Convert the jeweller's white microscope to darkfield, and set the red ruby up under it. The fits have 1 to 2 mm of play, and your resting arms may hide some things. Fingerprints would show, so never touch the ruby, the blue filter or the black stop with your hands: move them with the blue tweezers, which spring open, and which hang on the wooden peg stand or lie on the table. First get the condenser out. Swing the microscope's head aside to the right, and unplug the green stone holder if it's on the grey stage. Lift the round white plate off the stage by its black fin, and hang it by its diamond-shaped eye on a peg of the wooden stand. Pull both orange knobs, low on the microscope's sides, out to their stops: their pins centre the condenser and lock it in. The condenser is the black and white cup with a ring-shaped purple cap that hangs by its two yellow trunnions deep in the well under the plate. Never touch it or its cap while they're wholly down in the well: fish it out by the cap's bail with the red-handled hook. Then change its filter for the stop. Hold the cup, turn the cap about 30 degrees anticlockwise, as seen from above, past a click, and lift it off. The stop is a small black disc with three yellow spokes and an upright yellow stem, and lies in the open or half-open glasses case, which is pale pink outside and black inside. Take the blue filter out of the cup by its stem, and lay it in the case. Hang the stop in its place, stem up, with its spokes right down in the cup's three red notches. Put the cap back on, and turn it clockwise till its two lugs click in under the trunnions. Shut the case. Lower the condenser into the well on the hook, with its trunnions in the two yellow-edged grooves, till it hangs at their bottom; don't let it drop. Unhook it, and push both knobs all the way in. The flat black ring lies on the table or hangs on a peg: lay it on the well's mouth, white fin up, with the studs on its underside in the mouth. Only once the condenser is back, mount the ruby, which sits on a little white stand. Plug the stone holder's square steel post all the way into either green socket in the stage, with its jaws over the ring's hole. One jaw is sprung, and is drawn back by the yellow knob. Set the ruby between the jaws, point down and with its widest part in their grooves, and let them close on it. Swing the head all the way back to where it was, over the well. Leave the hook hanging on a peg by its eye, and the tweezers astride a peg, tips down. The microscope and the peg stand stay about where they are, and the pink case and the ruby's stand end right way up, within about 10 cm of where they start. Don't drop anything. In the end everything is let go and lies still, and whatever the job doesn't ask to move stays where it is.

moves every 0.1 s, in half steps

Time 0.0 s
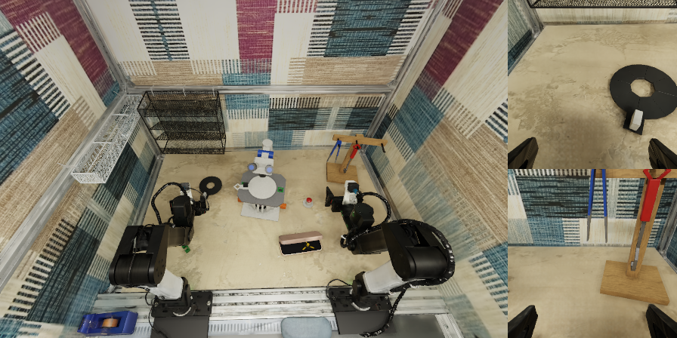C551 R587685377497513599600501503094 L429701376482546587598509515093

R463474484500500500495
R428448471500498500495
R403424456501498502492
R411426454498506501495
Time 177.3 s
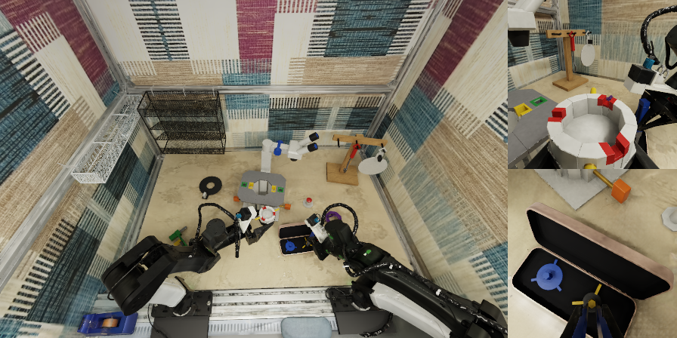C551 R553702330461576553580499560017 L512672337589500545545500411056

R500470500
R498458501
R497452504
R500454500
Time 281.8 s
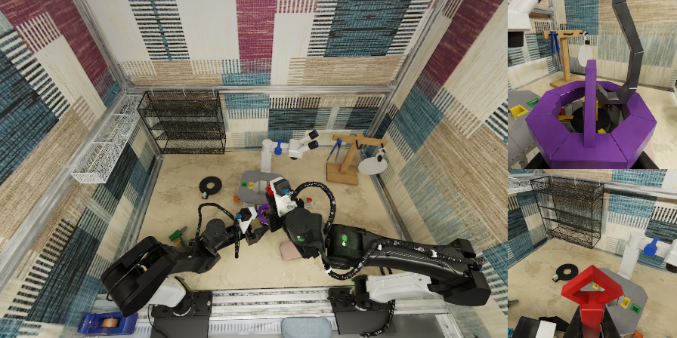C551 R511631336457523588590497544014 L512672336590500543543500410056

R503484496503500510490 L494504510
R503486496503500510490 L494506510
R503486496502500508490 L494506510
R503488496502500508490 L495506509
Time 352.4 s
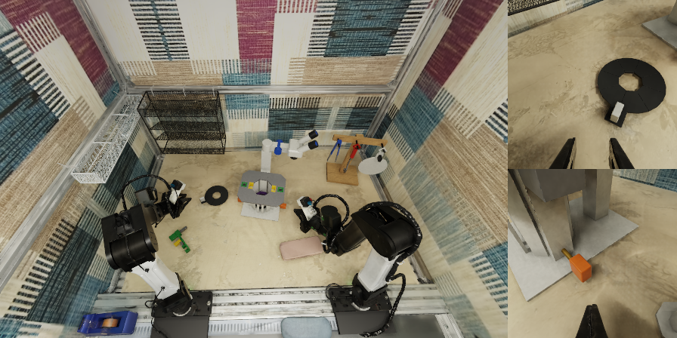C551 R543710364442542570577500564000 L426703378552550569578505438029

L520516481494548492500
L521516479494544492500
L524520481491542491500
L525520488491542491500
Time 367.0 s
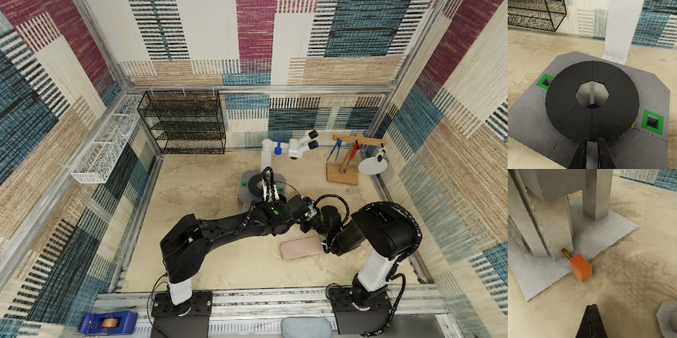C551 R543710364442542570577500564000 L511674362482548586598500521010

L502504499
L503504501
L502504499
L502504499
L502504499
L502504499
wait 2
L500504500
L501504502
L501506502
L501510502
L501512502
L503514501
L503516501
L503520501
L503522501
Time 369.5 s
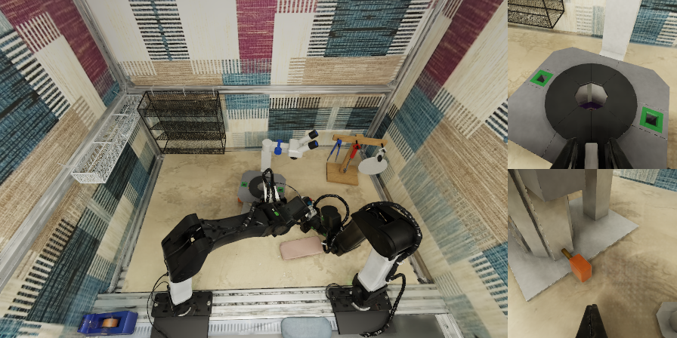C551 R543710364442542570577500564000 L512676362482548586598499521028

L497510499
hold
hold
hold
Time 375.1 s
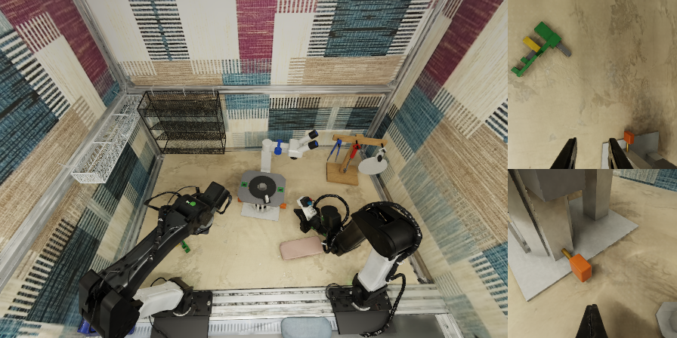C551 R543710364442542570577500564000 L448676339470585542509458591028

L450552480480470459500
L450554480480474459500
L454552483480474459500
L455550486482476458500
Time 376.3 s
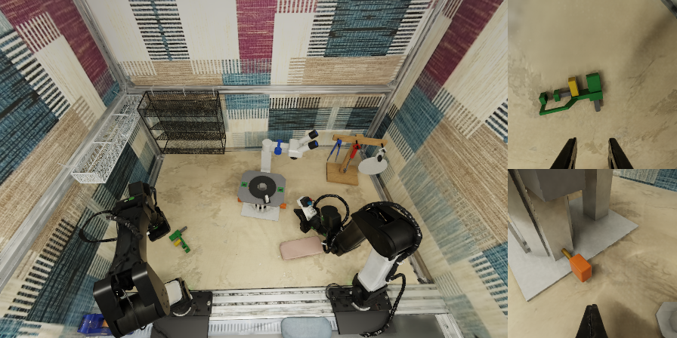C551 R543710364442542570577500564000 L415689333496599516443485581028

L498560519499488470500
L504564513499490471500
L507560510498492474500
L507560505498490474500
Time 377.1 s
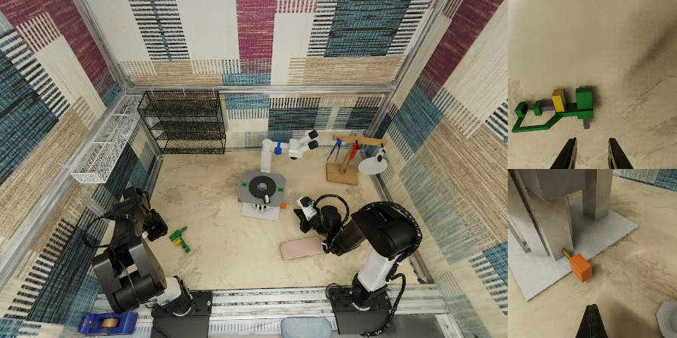C551 R543710364442542570577500564000 L411699336505599516435491575028

L514544497497492479500
L516544497496492478500
L516542497496492478500
L518536496497492479500
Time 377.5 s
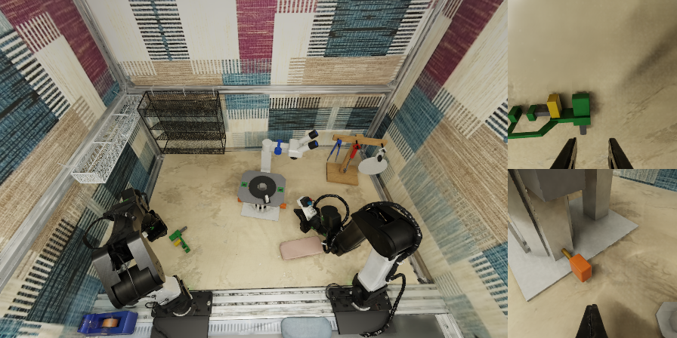C551 R543710364442542570577500564000 L410702336507599515433493574028

L522530494498494481500
L523526493498496483500
L524526490496496482500
L522526491496496482500
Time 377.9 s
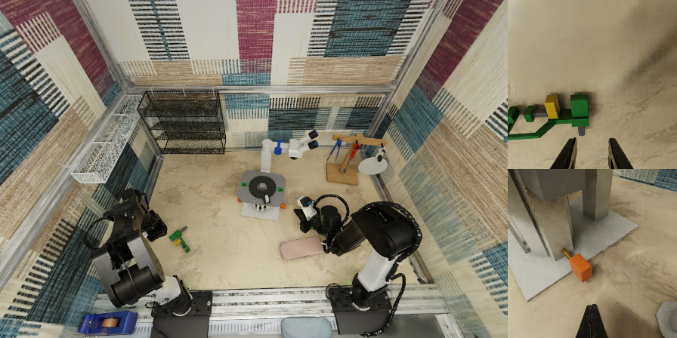C551 R543710364442542570577500564000 L410703337507598516433493573028

L522524491496496482500
L521522492497496484500
L515514495499498489500
L508506498
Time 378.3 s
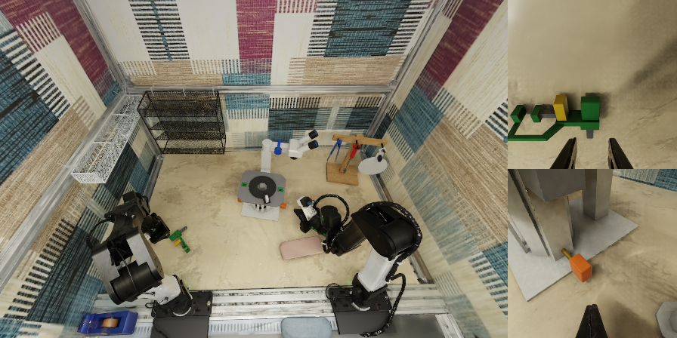C551 R543710364442542570577500564000 L412706336514598514431499573028

hold
hold
hold
hold
L503518501
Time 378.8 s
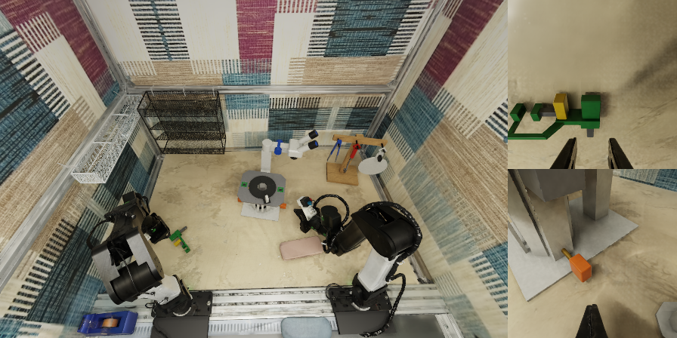C551 R543710364442542570577500564000 L413706336514598515431499572028

L505534502
L505532502
L504530507
L503524512
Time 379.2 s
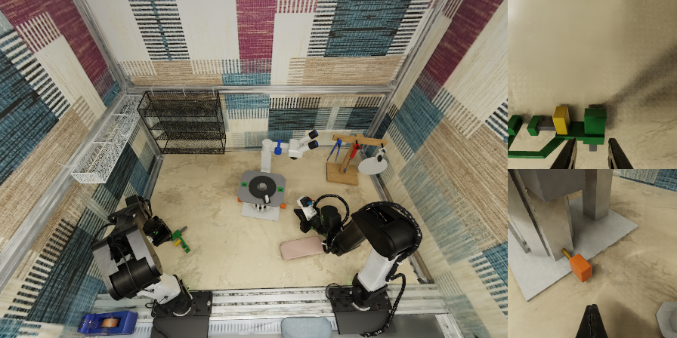C551 R543710364442542570577500564000 L413711335515598514430500572028

L504522509
L504520509
L503516510
L502512508
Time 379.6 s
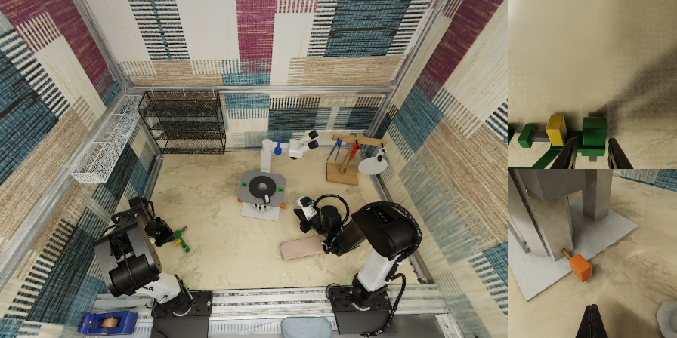C551 R543710364442542570577500564000 L414714336515598515430500572028

L501514506
L503514505
L504512505
L504514505
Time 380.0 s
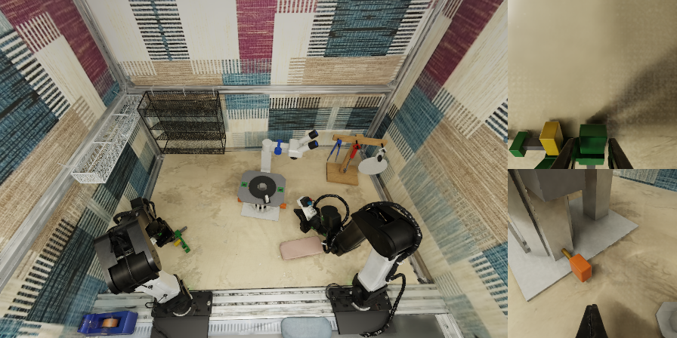C551 R543710364442542570577500564000 L414716336515598515430499572028

L503514505
L503512505
L503506505
L502502504
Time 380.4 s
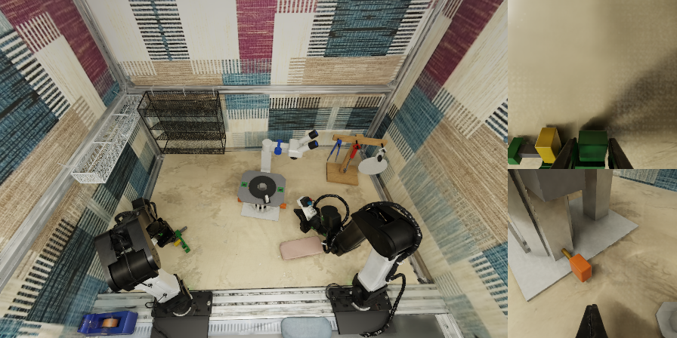C551 R543710364442542570577500564000 L414718337515598515430499572028

L501502502498500501491
L503502501498500501491
L502502499498500501487
L502500499498500501490
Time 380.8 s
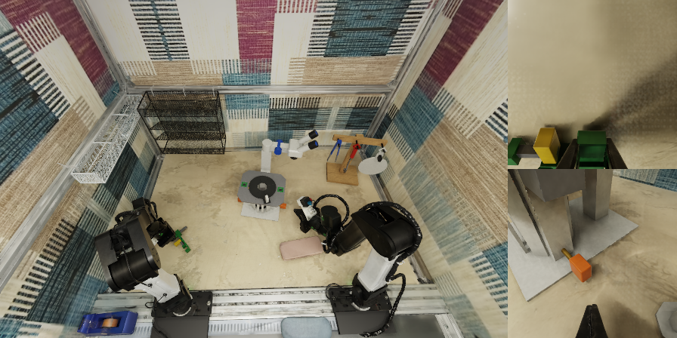C551 R543710364442542570577500564000 L414718337515598515430499571021

L500500500498502501491
L500500500498502501491
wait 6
R493476490491498513514 L498488501
R485452478482496527506 L500476500500500500490
R480430468475492539505 L502460499
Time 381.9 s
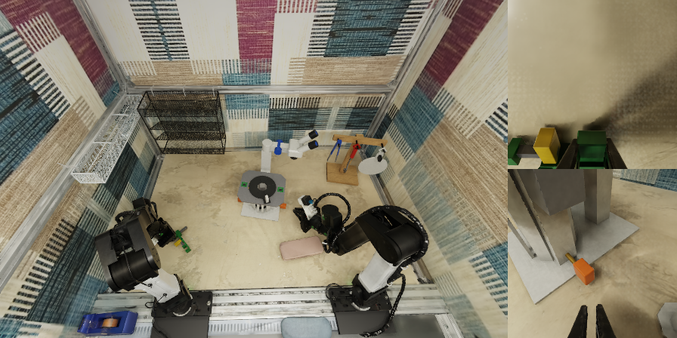C551 R542705363440540569577507563007 L415718336515598514430501571021

R475424459470490544500 L503444501
R475440450462488545500 L509428509512504505490
R474448446456486546500 L517422512520510508490
R474450446454486547505 L535422512527516509490
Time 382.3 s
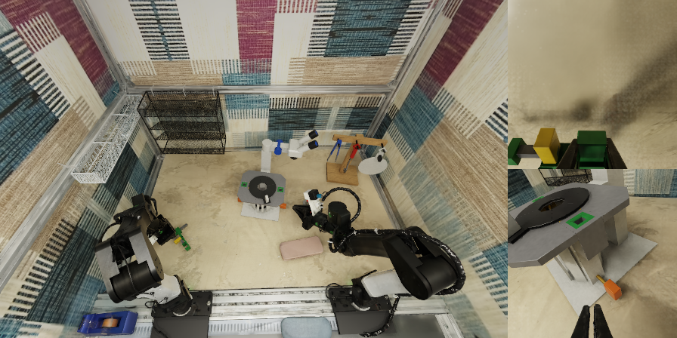C551 R539692358429533562570531564006 L417710337513597518432495573021

R475444448456486546505 L548426512534522510490
R470440452456486546506 L561430510538526510490
R467434456458486547500 L567434510540528509490
R460432464458486547505 L565432515543528510490
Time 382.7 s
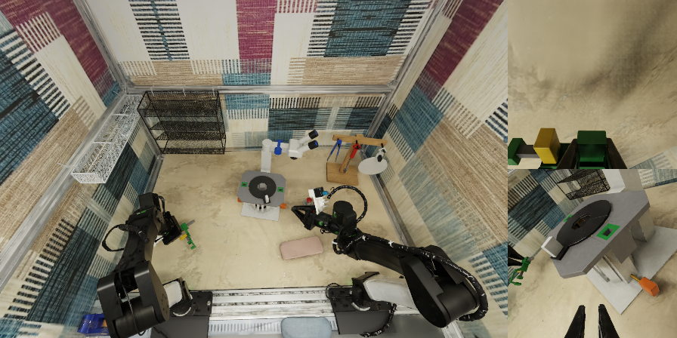C551 R536684352420526554558557558013 L427700338511594533444478580021

R456424470461486548500 L563430520545528509490
R451418473464486549500 L563428525547526510490
R451414473466488550500 L562426527548526512490
R452408474469488551506 L559424529550524511490
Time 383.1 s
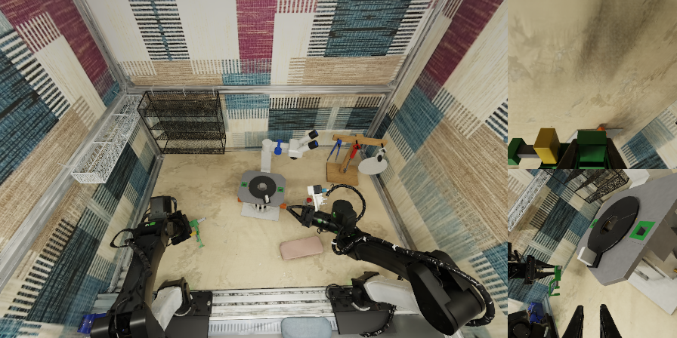C551 R530676348413518547541579546016 L439691339514586549460460582021

R454400478473488553506 L553422532551522513490
R455392482475490554505 L552420533552522515490
R455390482475490554500 L553416536554522514490
R458392483474492553505 L552412537555520513490
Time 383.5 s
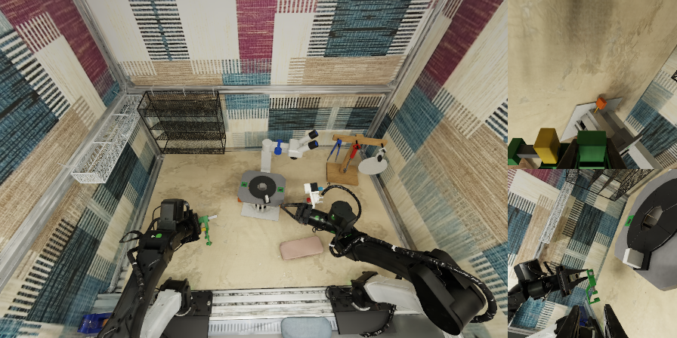C551 R523665344408504540519592534022 L450683340519576562476443578021

R463398489474494553500 L550408538557520512490
R471404494474496553505 L551404540560520513490
R474408497473496553500 L553400541562520512490
R479408497473496553500 L553396541563520511490
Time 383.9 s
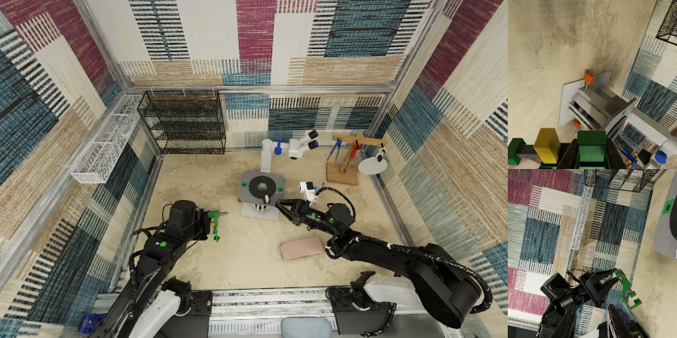C551 R517655342408490537497598518027 L460675342525565572491428569021

R480402496475496554500 L553392541565520510490
R489420501484500541500 L553386541567522510490
R497440504493502528500 L557382539569522509490
R503458505500504518500 L558378536571522508490
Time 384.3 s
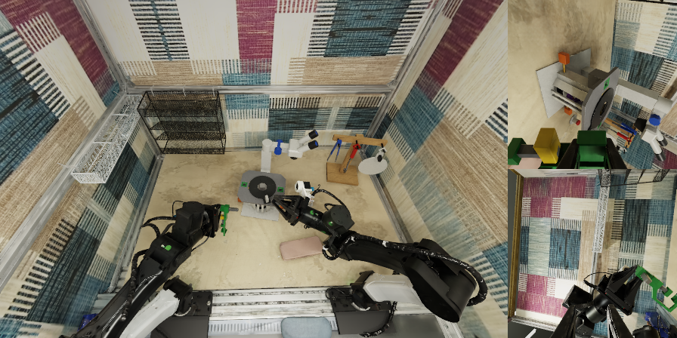C551 R515648341410479538480598508027 L471666344534551579505415552021

R503468505503502512500 L560378535571524508490
R500472504504502509500 L560376535571524508490
R499474503505502506500 L560372533571524508490
R499478503505502506500 L542388526559516502490
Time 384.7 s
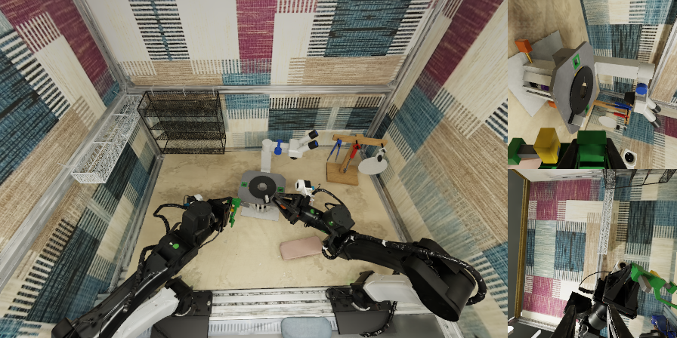C551 R515645342411476539477597508027 L481659347543537582518407532021

R500484500 L537384522557514499490
R500492500 L535380521556514497490
L540382518555516498490
L529390515548512494490
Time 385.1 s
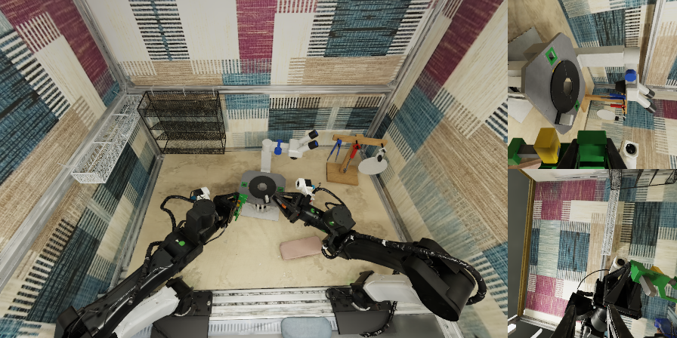C551 R515644342412474539475596510027 L486656350548530582525405520021

L526386512547510492490
L522382509547510491490
L524384508546510489490
L521384507543510488490
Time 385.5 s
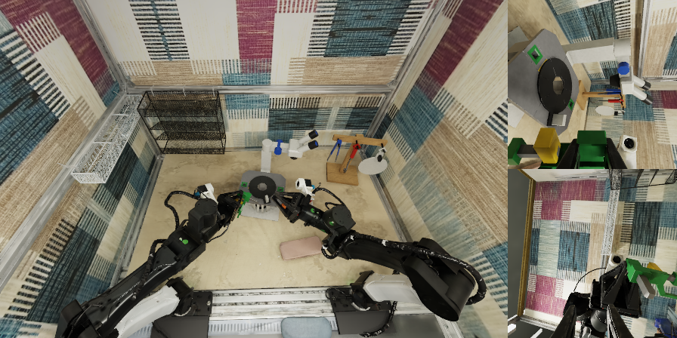C551 R515644342412474539475596510027 L489654350551525582529405512021

L520382508543510488490
L519382506542510486490
L519382506542510486490
L516384506540508487490
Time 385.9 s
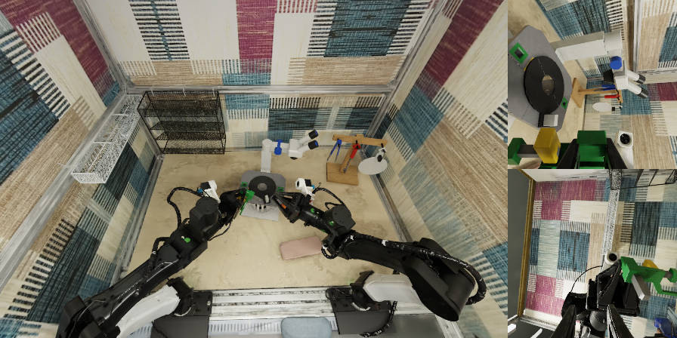C551 R515644342412474539475596510027 L492651351555522581530405506021

L513388505538506486490
L508392503535504485490
L504396503535504485490
L501398502532502484490
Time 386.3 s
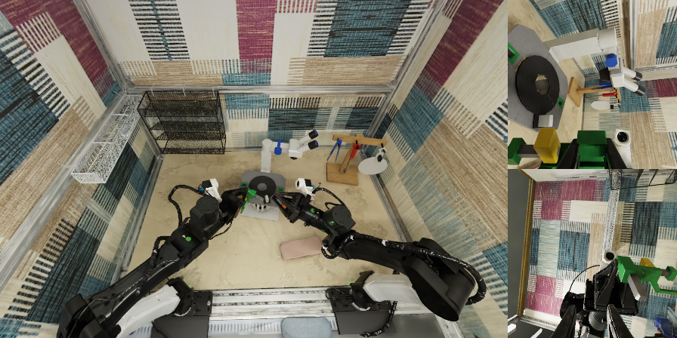C551 R515644342412474539475596510027 L493650351556521580531405503021

L501400502532502484490
L501400502531502485490
L499408503529500486490
L498428501522500487490
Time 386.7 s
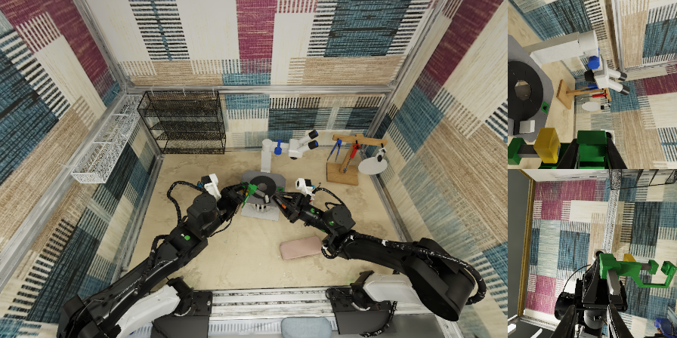C551 R515644342412474539475596510027 L494642352557512581527404495021

L497454499515500490490
L497476499508500494490
L500488500
L500496500
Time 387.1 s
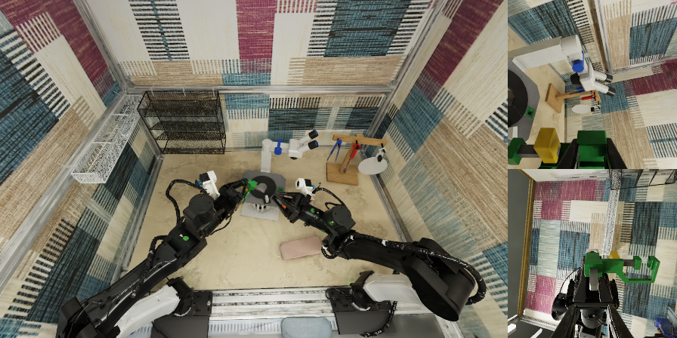C551 R515644342412474539475596510027 L494638351558506581524404490021

hold
hold
hold
R485496505
R471492510
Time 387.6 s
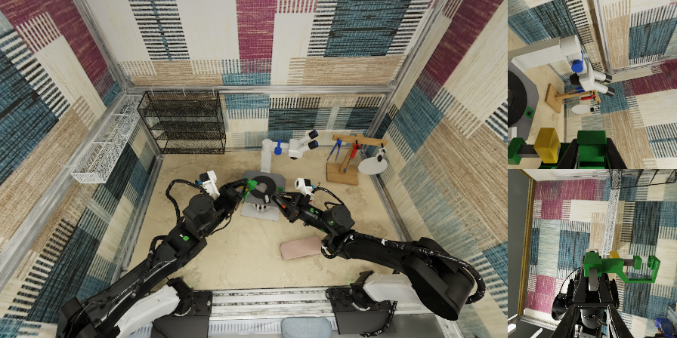C551 R514643342411473538475596510027 L494637351558505581524404489021

R462490514
R466492517
R480498514
R486502513499506498500
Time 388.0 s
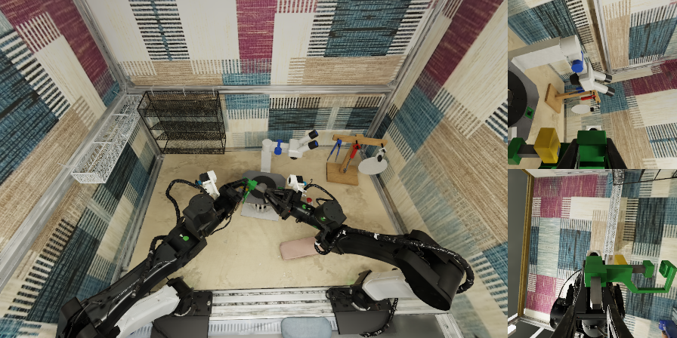C551 R508641343411473537475596509027 L494637351558505581524404489021

R486502513
R484500512
R484498512
R486500511
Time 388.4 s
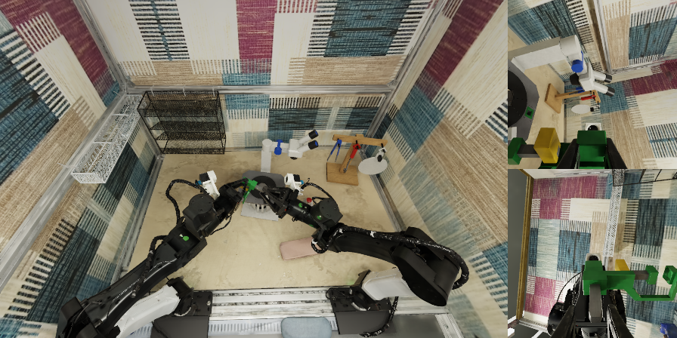C551 R505640345411473538475596509027 L494637351558505581524404489021

R486500513
R486502513
R486500511
R491500509
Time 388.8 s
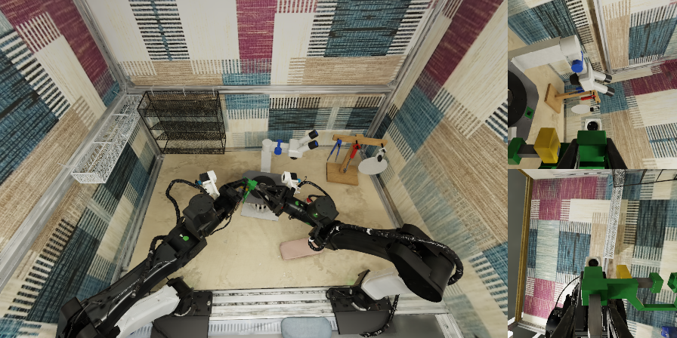C551 R503640346411473538475596509027 L494637351558505581524403489021

R496504506
R500506504499502498491
R500506504499502498491
R502506504499502498484
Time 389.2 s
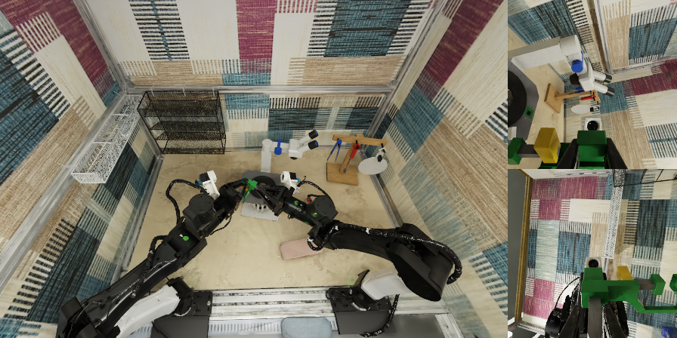C551 R503640346411473538475596509017 L494637351558505581524403490021

R502506504499502498487
R502504504501502497490
R502502504502502499491
R502502504502502499495
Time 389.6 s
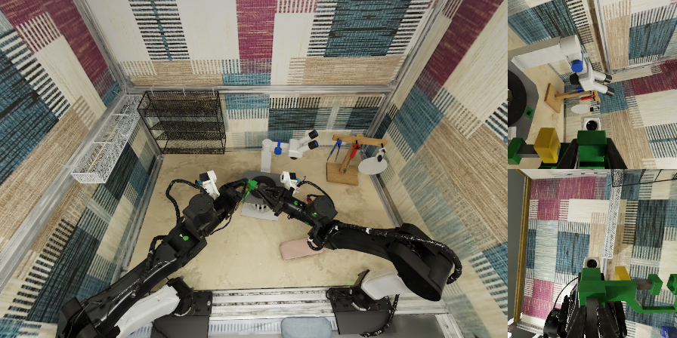C551 R502640346411474538475596509010 L494637351558506581524403490022

R502500504502502499495
R501500502500502500495
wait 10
L500500500500500500514
L500500500500500500510
